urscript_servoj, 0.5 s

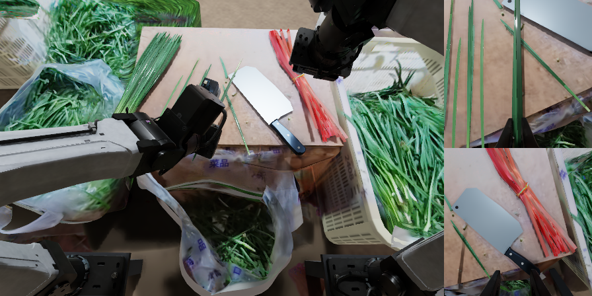R joints 26 105 98 -65 12 39, 386 -166 181, 36 -6 -93, -27 -96 -5, 33. L joints -46 96 52 -11 -15 -19, 308 49 64, 57 -22 -79, -39 -92 -2, 11. Camera 40 11 561, 41 0 -91, 1 -100 0
servoj([0.4463, 1.8294, 1.7052, -1.1381, 0.2072, 0.6891]) # right
rq_move(166) # right
servoj([-0.8100, 1.6749, 0.9036, -0.1931, -0.2600, -0.3314]) # left
rq_move(226) # left

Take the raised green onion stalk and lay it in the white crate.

servoj([0.5346, 1.9779, 1.8480, -1.1495, 0.2648, 0.8549]) # right
rq_move(169) # right
servoj([-0.9694, 1.7846, 1.0244, -0.0885, -0.4441, -0.4541]) # left
rq_move(233) # left
